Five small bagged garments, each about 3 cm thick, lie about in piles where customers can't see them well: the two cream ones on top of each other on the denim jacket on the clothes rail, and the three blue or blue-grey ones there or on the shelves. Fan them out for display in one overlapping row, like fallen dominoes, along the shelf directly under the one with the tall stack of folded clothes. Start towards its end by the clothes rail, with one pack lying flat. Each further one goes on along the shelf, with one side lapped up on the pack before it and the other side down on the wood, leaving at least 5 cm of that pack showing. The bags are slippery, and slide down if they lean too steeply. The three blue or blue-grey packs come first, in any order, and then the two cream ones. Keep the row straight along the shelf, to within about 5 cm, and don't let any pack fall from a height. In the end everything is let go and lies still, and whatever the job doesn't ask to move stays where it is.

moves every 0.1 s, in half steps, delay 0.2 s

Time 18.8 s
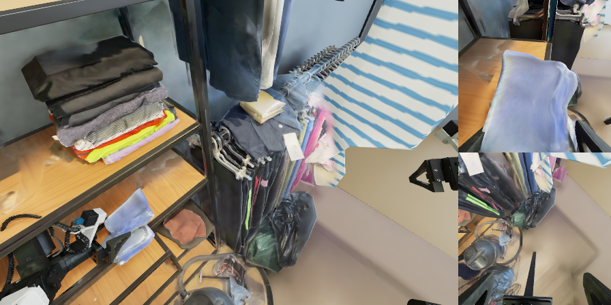C549 R620604323496588547600501505094 L419653313551540576583500444082

L564510532511502490490
L555494546513496491490
L541482570512486495490
L532482582509480496490
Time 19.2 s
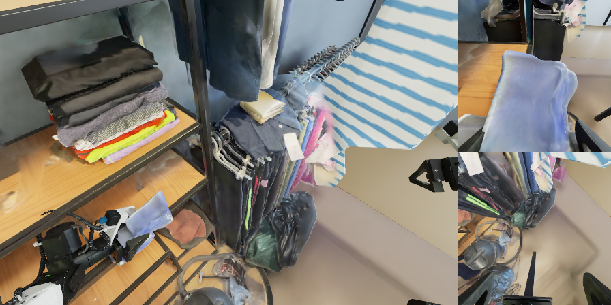C549 R620604323496588547600501505094 L433658315561538569576497435082

L511478573509478498490
L506470586511474498490
L513474590510472500490
L517484580506476501490
